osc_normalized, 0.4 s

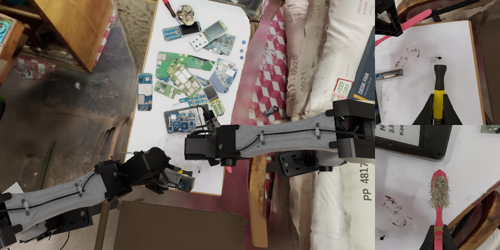R 91 -130 33, 11 -10 -99, 15 -98 12, 11. L 55 17 43, -6 -63 -77, -87 41 -27, 12. Camera 10 2 829, 22 -6 -97, -23 -97 1

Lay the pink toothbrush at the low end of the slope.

[-0.076, 0.058, 0.085, 0.033, -0.016, 0.149, 1.00, 0.279, 0.211, 0.038, 0.076, 0.053, 0.176, 1.00]
